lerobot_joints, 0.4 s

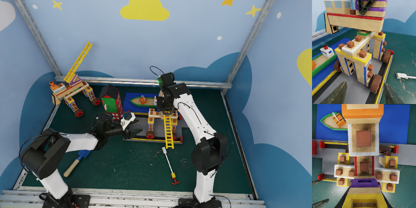R joints 25 109 113 -70 4 20, 411 -129 216, 39 10 -91, 8 -99 -8, 31. L joints -29 101 43 41 35 10, 350 4 132, 41 -88 -25, -90 -43 1, 57. Camera -115 -76 901, 62 -1 -78, 3 -100 3
{"right_j1.pos": 25.3, "right_j2.pos": 109.4, "right_j3.pos": 112.8, "right_j4.pos": -69.6, "right_j5.pos": 3.6, "right_j6.pos": 20.3, "right_grip.pos": 34, "left_j1.pos": -29.4, "left_j2.pos": 100.7, "left_j3.pos": 42.6, "left_j4.pos": 40.6, "left_j5.pos": 34.9, "left_j6.pos": 9.6, "left_grip.pos": 62}

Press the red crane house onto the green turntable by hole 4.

{"right_j1.pos": 26.5, "right_j2.pos": 113.0, "right_j3.pos": 113.4, "right_j4.pos": -74.9, "right_j5.pos": 5.9, "right_j6.pos": 20.2, "right_grip.pos": 0, "left_j1.pos": -29.4, "left_j2.pos": 100.7, "left_j3.pos": 42.6, "left_j4.pos": 40.6, "left_j5.pos": 34.9, "left_j6.pos": 9.6, "left_grip.pos": 62}
